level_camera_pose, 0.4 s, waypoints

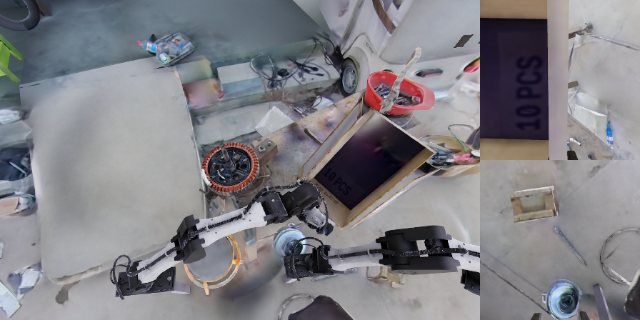R 691 837 59, 26 97 -4, -46 9 -88, 22. L 253 782 300, 71 62 34, -50 78 -38, 6. Camera 1529, -2 86 52, 100 2 0
R673709265526597496454509412022 L563696325571562534450578462006

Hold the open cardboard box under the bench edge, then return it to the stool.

L569690326579553532458584466000
